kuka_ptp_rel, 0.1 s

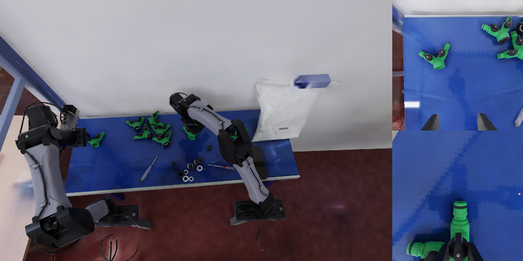R joints 39 135 119 -73 13 89, 379 -51 50, 13 -17 -98, -78 -63 1, 20. L joints 23 69 75 -69 12 20, 264 389 233, 48 -1 -88, 0 -100 1, 41. Camera -100 -39 951, 46 -1 -89, -3 -100 0

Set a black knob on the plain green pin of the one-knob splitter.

R: PTP_REL {A1 -0.01, A2 0.01, A3 -0.09, A4 0.00, A5 0.00, A6 -0.01}
R: GRIP(16.4)
L: GRIP(41.0)
